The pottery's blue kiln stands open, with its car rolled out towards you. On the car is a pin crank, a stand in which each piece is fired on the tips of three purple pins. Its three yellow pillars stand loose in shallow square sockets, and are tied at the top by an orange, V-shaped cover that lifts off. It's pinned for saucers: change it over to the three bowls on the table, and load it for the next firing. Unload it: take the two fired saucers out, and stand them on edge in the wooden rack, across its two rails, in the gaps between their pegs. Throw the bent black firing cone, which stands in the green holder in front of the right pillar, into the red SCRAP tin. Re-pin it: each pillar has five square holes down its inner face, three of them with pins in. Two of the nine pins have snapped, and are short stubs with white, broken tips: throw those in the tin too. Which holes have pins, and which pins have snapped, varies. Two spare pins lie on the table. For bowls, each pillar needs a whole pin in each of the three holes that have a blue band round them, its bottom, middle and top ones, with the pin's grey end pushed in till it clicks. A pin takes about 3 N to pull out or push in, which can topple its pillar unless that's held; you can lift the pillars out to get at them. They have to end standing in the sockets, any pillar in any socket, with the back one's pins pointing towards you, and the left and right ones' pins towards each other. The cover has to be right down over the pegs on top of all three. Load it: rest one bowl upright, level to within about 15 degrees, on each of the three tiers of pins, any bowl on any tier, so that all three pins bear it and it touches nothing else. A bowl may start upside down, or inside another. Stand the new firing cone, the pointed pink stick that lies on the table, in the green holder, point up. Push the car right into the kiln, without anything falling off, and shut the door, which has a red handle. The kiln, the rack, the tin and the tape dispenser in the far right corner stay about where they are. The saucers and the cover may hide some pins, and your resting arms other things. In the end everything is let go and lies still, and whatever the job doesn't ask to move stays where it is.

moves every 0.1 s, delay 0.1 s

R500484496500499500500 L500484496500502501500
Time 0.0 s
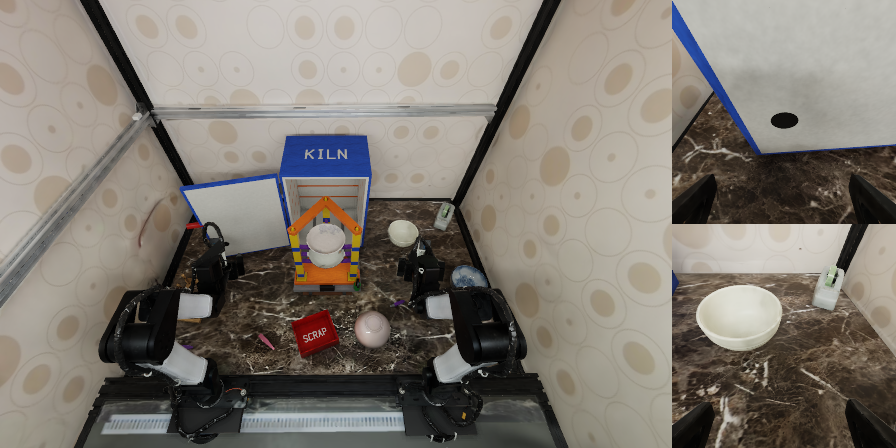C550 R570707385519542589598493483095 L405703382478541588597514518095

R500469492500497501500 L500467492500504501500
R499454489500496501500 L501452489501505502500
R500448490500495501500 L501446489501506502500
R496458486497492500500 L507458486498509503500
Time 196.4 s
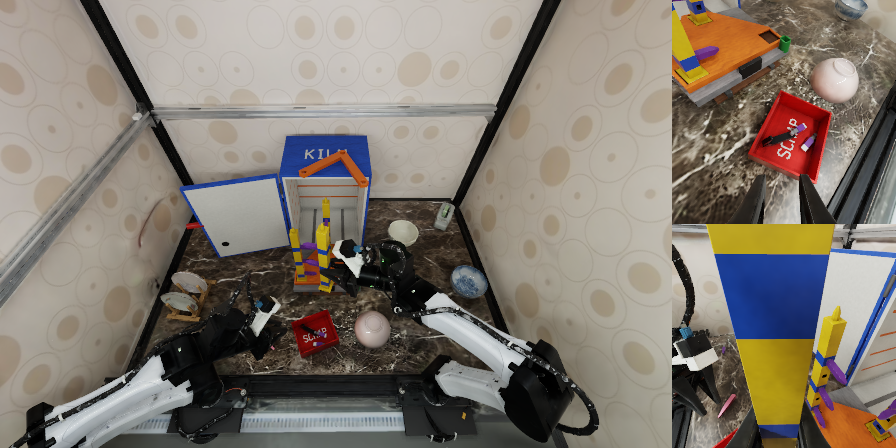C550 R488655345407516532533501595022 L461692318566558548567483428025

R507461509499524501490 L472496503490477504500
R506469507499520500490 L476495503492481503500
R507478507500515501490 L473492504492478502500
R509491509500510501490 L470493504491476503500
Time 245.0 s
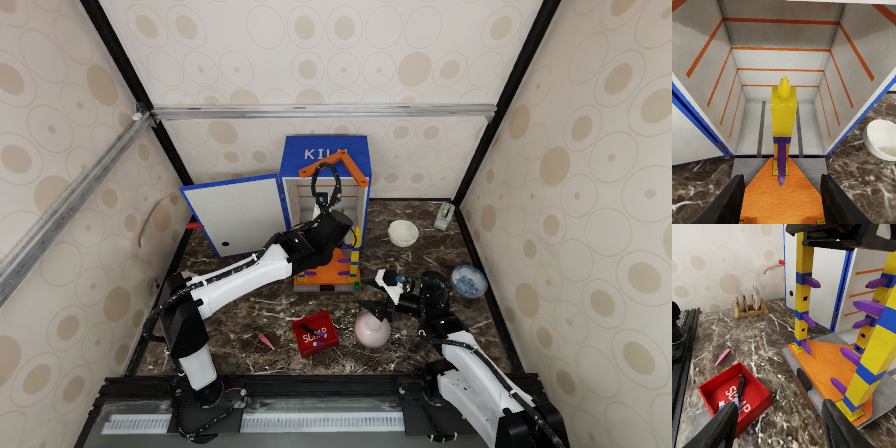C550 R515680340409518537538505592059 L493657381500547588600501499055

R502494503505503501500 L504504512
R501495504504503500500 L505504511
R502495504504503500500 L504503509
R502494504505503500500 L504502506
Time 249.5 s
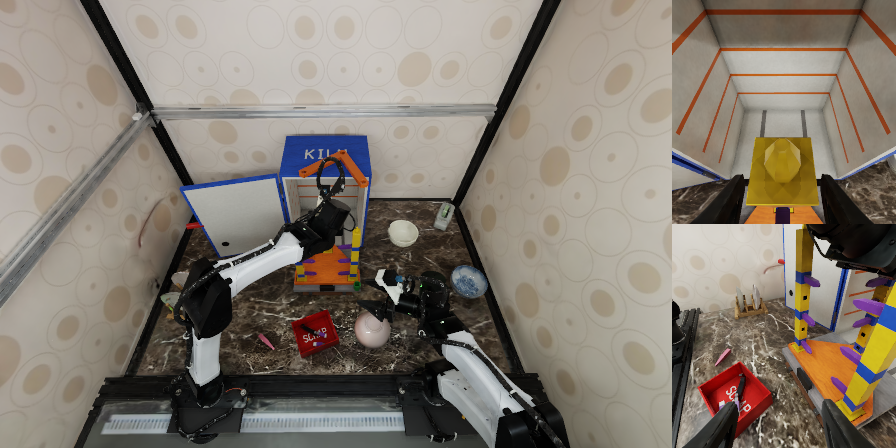C550 R515680340409518537538506592059 L493666397498547588600504500055

R501495503504503500500 L503498503
R501494503504502501500 L503498502
R501495503504502501500 L502499502
R501495503504502501500 L502499502
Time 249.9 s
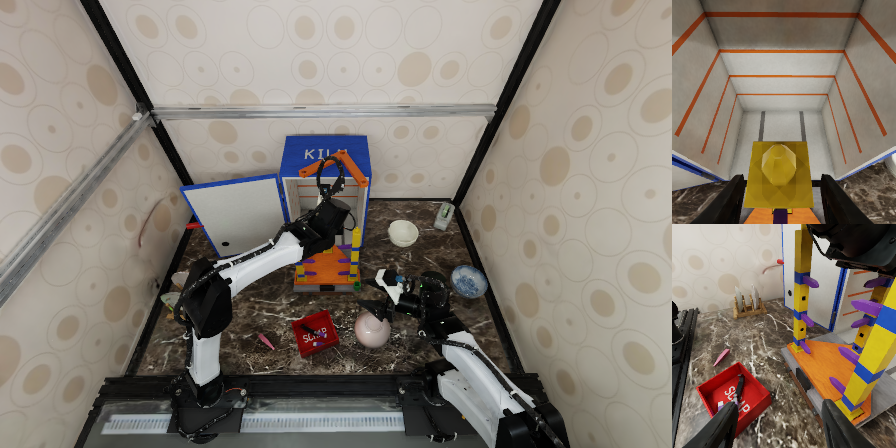C550 R515680340409518538539505592059 L493665397499547588600504500055

R501495502504502501500 L502499502
R501495502504502500500 L502499502
R501496502504502500500 L502499502
R501496502503502500500 L502499502
R501496502503502500500 L502499502
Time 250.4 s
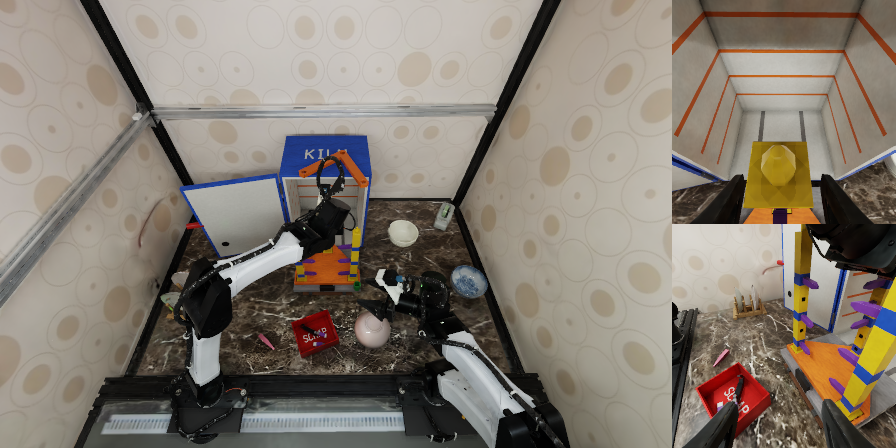C550 R515680340409518538539505592059 L493665397499547588600503499055

R501496502503502500500 L502499502
R501497503503502500500
R501497503503502500500
R501497502503502500500
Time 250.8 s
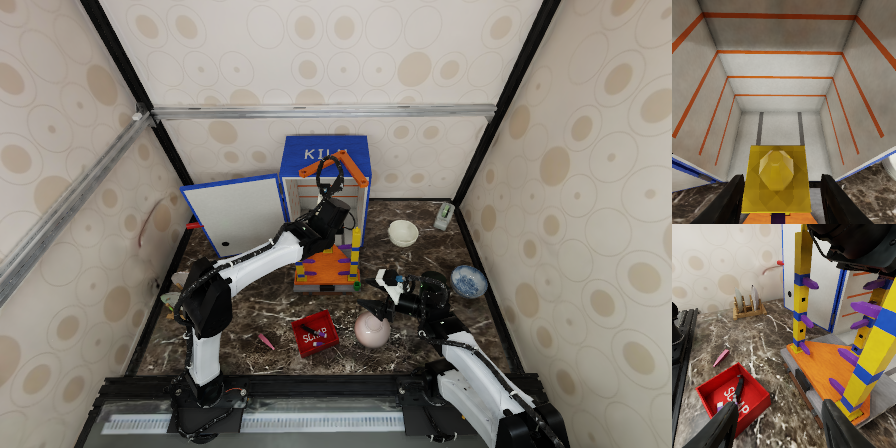C550 R515680340409517538539504592059 L494665398500546589600502499055

R501496502504502500500
R501496502504502500500
R501497503503502500500
R501497503503502500500
R501496502503502500500
R501495502504502500500
R501496502504502500500
R501497503503502500500
R501497502503502500500
R501497502503502500500
R501496502503502500500
R501497503503502500500
R501497503503502500500
R501497502503502500500
R501496502504502500500
R501496502504502500500
R501497503503502500500
R501497503503502500500
R501496502503502500500
R501496502504502500500
R501496502503502500500
R501497503503502500500
R501497502503502500500
R501497502503502500500
R501496502503502500500
R501497503503502500500
R501497503503502500500
R501497502503502500500
R501496502504502500500
R501496502504502500500
R501497503503502500500
R501497503503502500500
R501497502503502500500
R501496502504502500500
R501496502504502500500
R501497503503502500500
R501497503503502500500
R501496502503502500500
R501496502504502500500
R501496502504502500500
R501497503503502500500
R501497503503502500500
R501496502503502500500
R501496502504502500500
R501496502504502500500
R501497503503502500500
R501497503503502500500
R501496502503502500500
R501496502504502500500
R501496502504502500500
R501497503503502500500
R501497502503502500500
R501497502503502500500
R501496502504502500500
R501497503503502500500
R501497503503502500500
R501497502503502500500
R501496502504502500500
R501496502504502500500
R501497503503502500500
R501497503503502500500
R501497502503502500500
R501496502504502500500
R501496502504502500500
R501497502503502500500
R501497503503502500500
R501497503503502500500
R501497502503502500500
R501496502504502500500 L500500500500500500460
R501496502504502500500 L500500500500500500460
R501497503503502500500 L500500500500500500463
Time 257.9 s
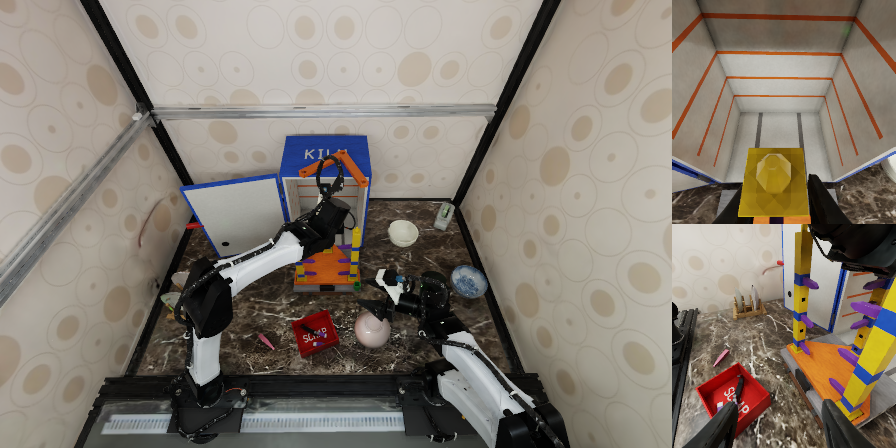C550 R515680340409517538539505592059 L494665398500546589600502499037

R501497503503502500500 L501500499500500500478
R501496502503502500500 L502500499500501500478
R501496502504502500500 L502500499500501500478
R501496502504502500500 L502500499
R501497503503502500500 L502500499
R501497502503502500500 L502500499
R501497502503502500500
R501496502504502500500
R501497503503502500500
R501497503503502500500
R501496502503502500500
R501496502504502500500
R501496502504502500500
R501497502503502500500
R501497503503502500500
R501497503503502500500
R501496502503502500500
R501496502504502500500
R501496502503502500500
R501497503503502500500
R501497503503502500500
R501496502503502500500
R501496502504502500500
R501496502504502500500
R501497503503502500500
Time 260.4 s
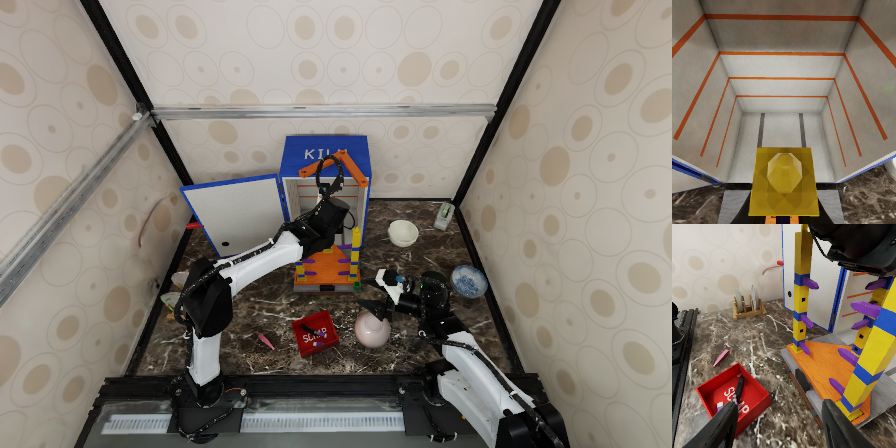C550 R515680340409517538539505592059 L493665398499546589600503499022

R501497503503502500500
R501497502503502500500
R501496502504502500500
R501496502504502500500 L500493500
R501497503503502500500 L500486500
R501497503503502500500 L500478500
R501496502503502500500 L500470499
R501496502504502500500 L499464496
R501496502504502500500 L498462492
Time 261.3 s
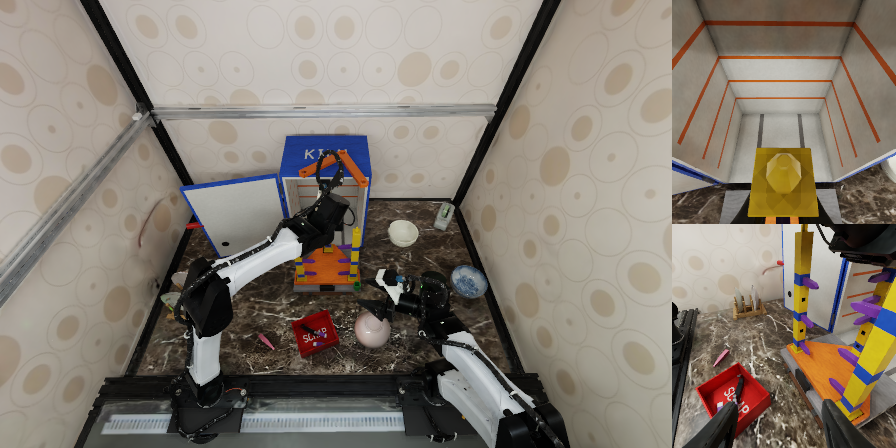C550 R515680340409517538539505592059 L493662398500547588600503498022

R501497503503502500500 L497471478
R501497503503502500500 L497479465
R501497502503502500500 L496484456
R501496502504502500500 L490481454502496500490
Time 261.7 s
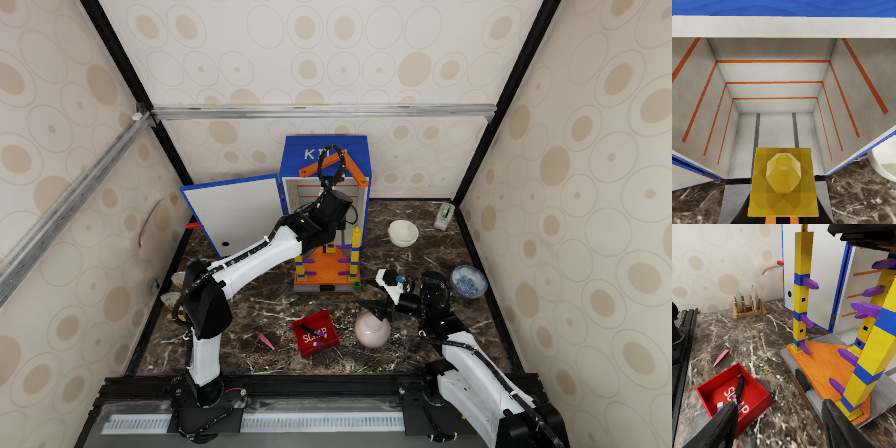C550 R515680340409517538539505592059 L495657395502549587600502496022

R501496502504502500500 L486477458504494499490
R501497503503502500500 L483477462505493499490
R501497503503502500500 L483479463505493500490
R501497502503502500500 L484482463504493501490
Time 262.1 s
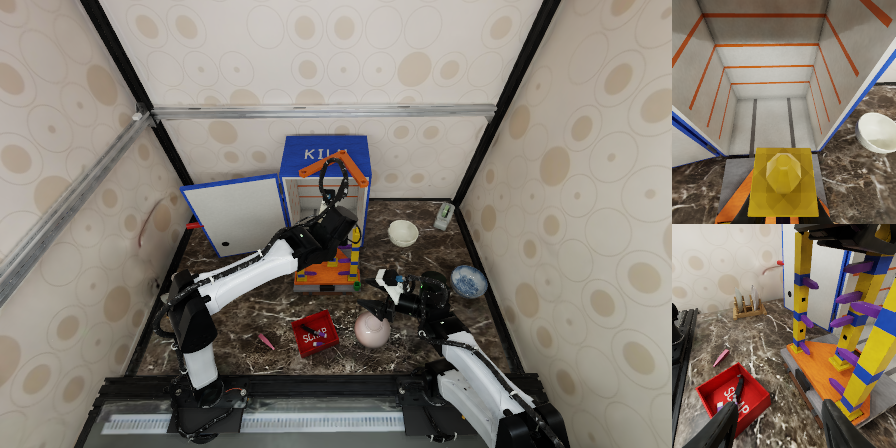C550 R515680340409517538539505592059 L497657381504550586600502494022

R501495502504502501500 L484483463504494501490
R501496502504502500500 L483483463504495501490
R501497502503502500500 L482484464504496501490
R501497502503502500500 L482483466505498501490
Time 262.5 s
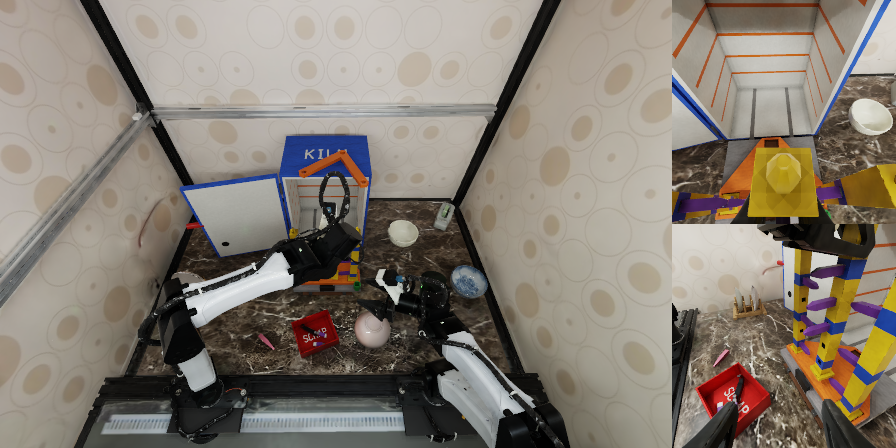C550 R515680340409517538539504592059 L497657368505551586600502493022

R501497503503502500500 L483483471505503501490
R501497503503502500500 L485484476505508501490
R501497502503502500500 L488482484506514500490
R501496502504502500500 L494481488506519499490
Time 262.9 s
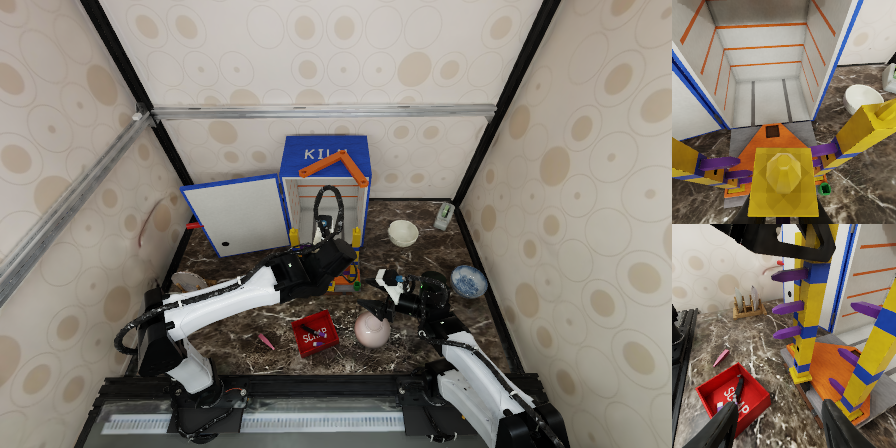C550 R515680340409517538539504592059 L494657359511551585599503486022

R501496502504502500500 L500480489506524499490
R501497502503502500500 L503480491505526498490
R501497503503502500500 L503481492505527498490
R501497503503502500500 L504482492505528498490
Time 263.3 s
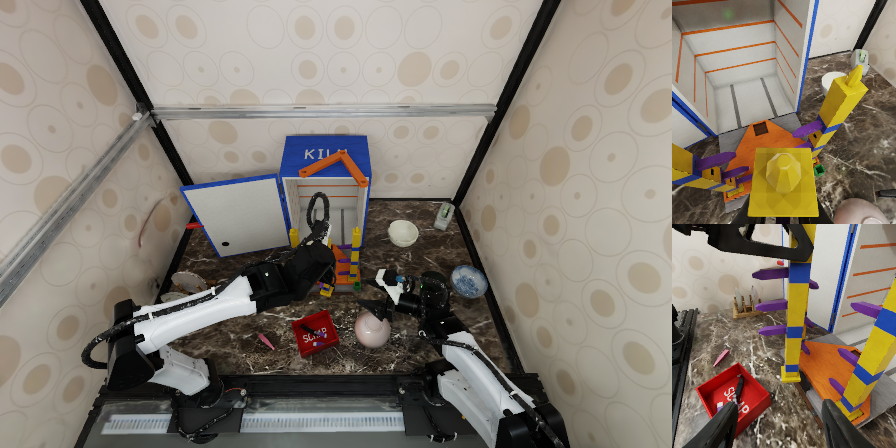C550 R515680340409517538539504592059 L493657355528551582594503466022

R501497502503502500500 L505482489506529498490
R501496502504502500500 L506482488506530498490
R501496502504502500500 L507482487506531498490
R501497503503502500500 L507481486506531497490
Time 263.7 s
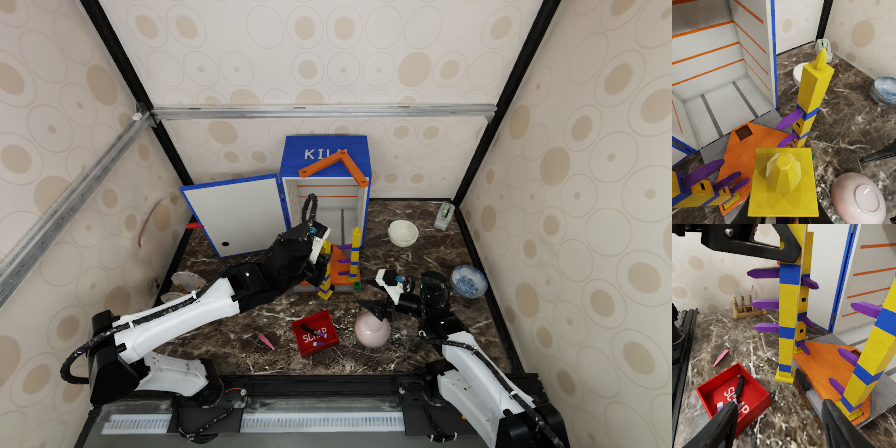C550 R515680340409517538539504592059 L492657352551551569580502440022

R499497503503501500500 L507481485506531497490
R497496503503501500500 L507482483506531497490
R491494504504498501500 L507482482506532497490
R486493506505496501500 L506483481506532497490
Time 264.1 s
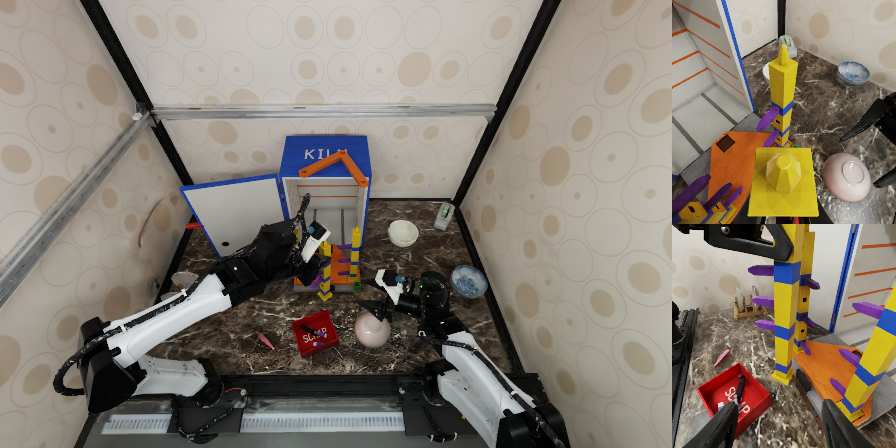C550 R514680340409517537538504592059 L492656351568551554561502421022

R482491509505494501500 L505484480505533497490
R478485511506493502500 L505485479505533498490
R477479512509492503500 L505485480504532498490
R479478510509492503500 L506484482504529498490
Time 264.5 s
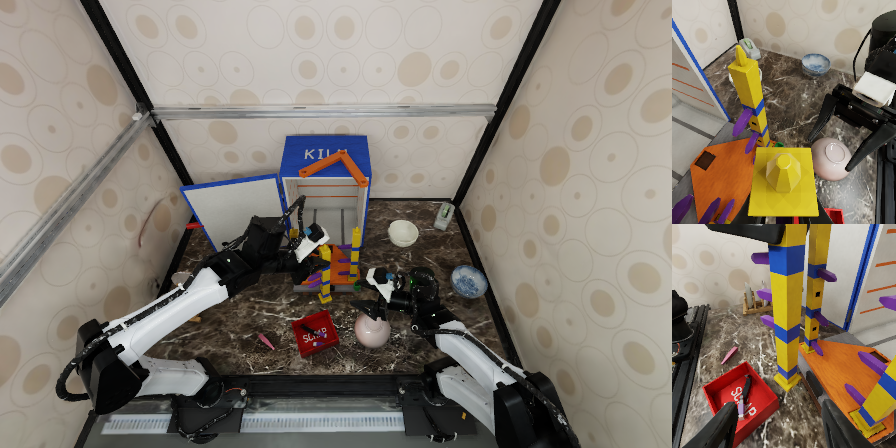C550 R510683340407520530532508594059 L491656348579550536540501409022

R483480508509493503500 L504485483504525497490
R488480505509495503500 L503486485504518497490
R489482504509496503500 L502487486503515497490
R490485504508496503500 L502487489503514498490
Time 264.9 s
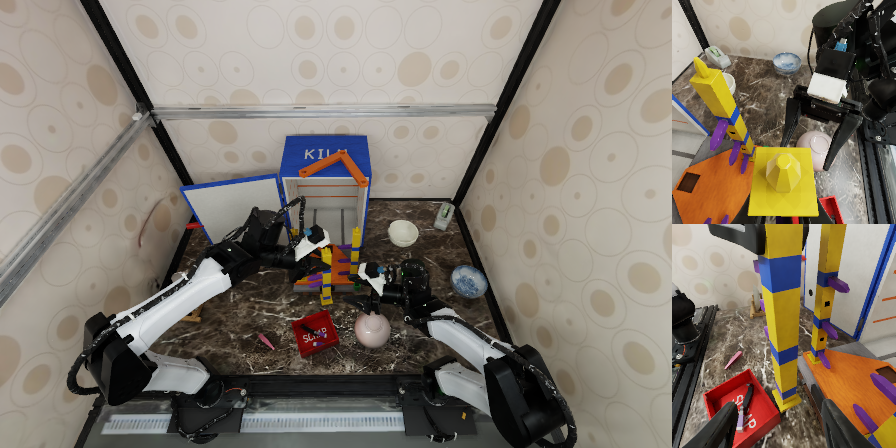C550 R504681342405520523525508596059 L492656346585549518519502402022

R489485505508496502500 L501486491503514498490
R489485505508496502500 L501487492503513498490
R488484505508495502500 L500488490502513498490
R490485504507496503500 L500489490502512498490
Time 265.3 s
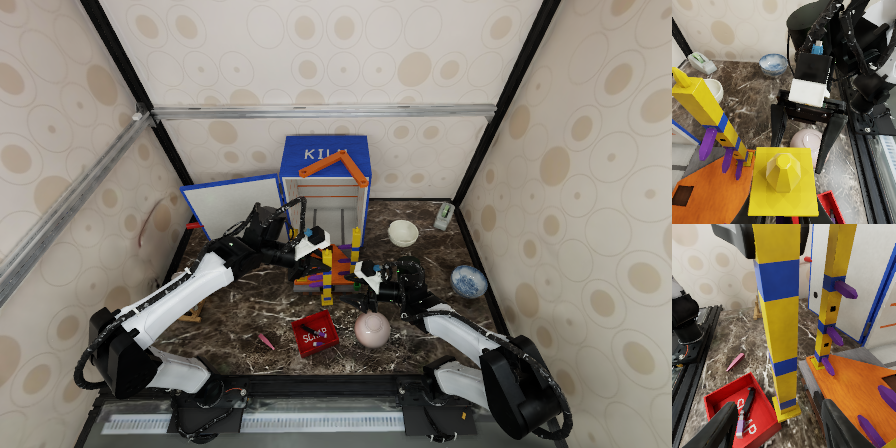C550 R502681343404519520522508597059 L492655345587549509508503400022

R493487504507497502500 L499489492501509498490
R496487502507498502500 L499488493501506498490
R497487502507499502500 L499488494501504498490
R497488502506499502500 L500488496501503498490
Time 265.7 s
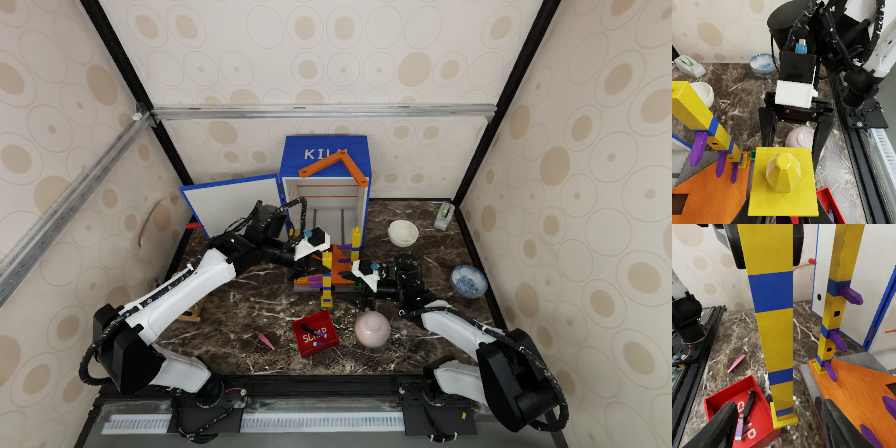C550 R500680343403519517519507598059 L492655343587549502501503400022

R497488502506499502500 L500487496501503497490
R497488502506499502500 L500487496501503497490
R497488502506499502500 L500488496501503497490
R497488503506499502500 L500488497502503498490
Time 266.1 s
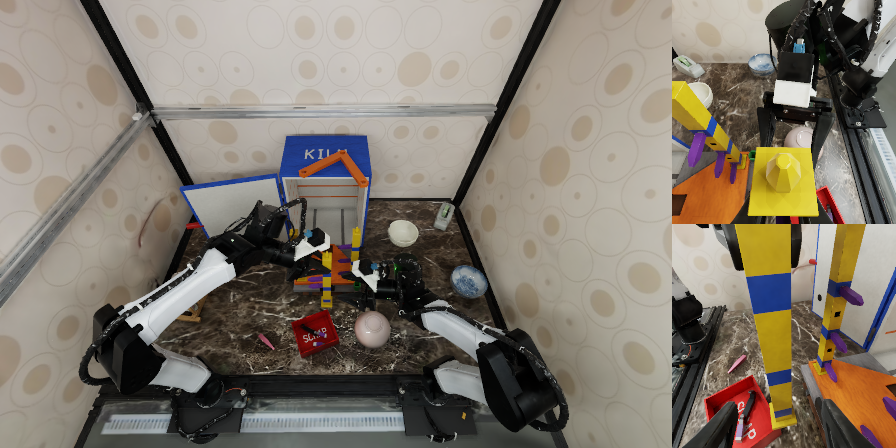C550 R500680343403519517519507598059 L492655343587549502501503400022

R497488503506500502500 L500488497502503498490
R498490502506500502500 L500488497502502498490
R498492502505500502500 L500488497501502498490
R499493502504500501500 L500488497501502498490
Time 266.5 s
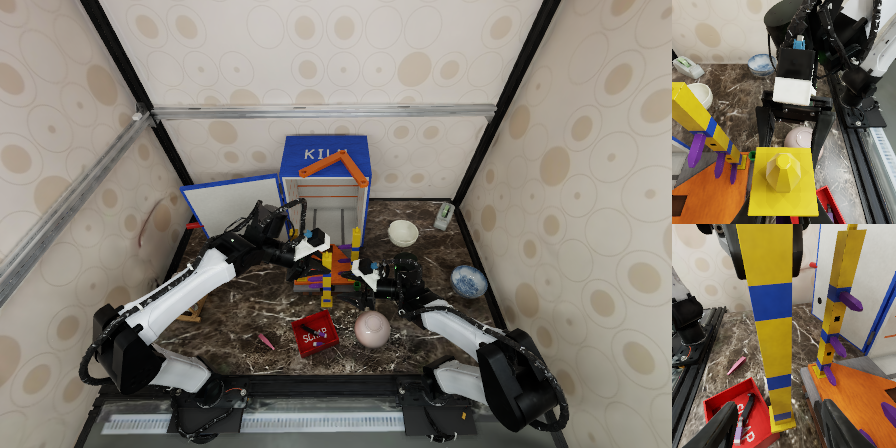C550 R499679343403518517518505598059 L492655343587549501500503400022

R499494502504500501500 L500488497501502498490
R499494501504500501500 L500488497501502498490
R499494501504500501500 L500488498501502498490
R499494501503500501500 L500489498501502498490
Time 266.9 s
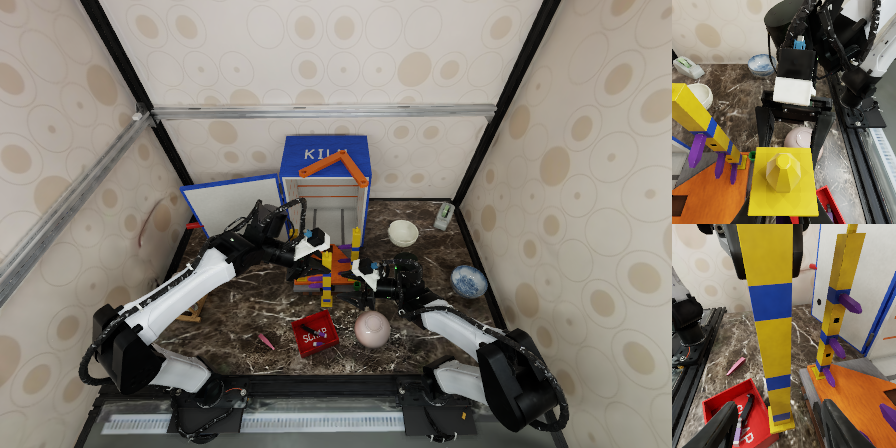C550 R499679343403517517518505598059 L492655343587549501500503400022

R499494501503500501500 L500494498
R499494502504500501500 L499497498
R499494502503500501500 L499498498
R499494501504500501500 L499498498
R499494501504500501500 L499498499
R499494502503500501500 L499498499
R499494501503500501500 L499497499
R499494501504500501500 L499498498
R499494502504500501500 L499497498
R492496502504497501500 L499497499
R485498502504493501500 L499497499
